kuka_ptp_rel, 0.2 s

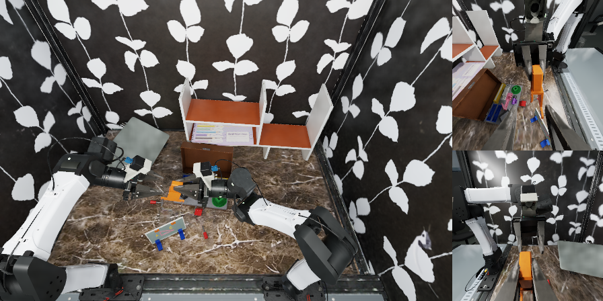R joints 43 87 46 56 -48 12, 216 70 307, -3 99 17, 100 3 -2, 16. L joints -5 74 75 -73 65 73, 225 132 293, 5 -92 -39, -100 -4 -3, 44. Camera -131 -64 882, 65 -1 -76, 0 -100 2

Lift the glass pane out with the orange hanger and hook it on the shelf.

R: PTP_REL {A1 0.00, A2 0.00, A3 0.00, A4 0.01, A5 0.00, A6 0.06}
R: GRIP(0.0)
L: PTP_REL {A1 0.99, A2 0.84, A3 1.36, A4 -2.81, A5 0.11, A6 2.90}
L: GRIP(45.1)
